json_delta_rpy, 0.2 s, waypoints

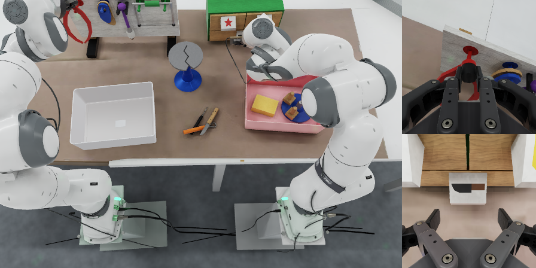R 670 -204 73, 54 2 -84, 4 -100 0, 88. L 649 477 307, 74 0 -67, 25 -93 27, 24. Camera -192 -12 1110, 38 1 -92, 0 -100 -1

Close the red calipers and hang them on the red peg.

{"right": {"position": {"x": -0.1, "y": -0.2, "z": 0.2}}, "left": {"position": {"x": 22.9, "y": 0.9, "z": -3.1}, "rotation": {"roll": -0.1, "pitch": -0.3, "yaw": 0.0}, "grip": 0.00}}
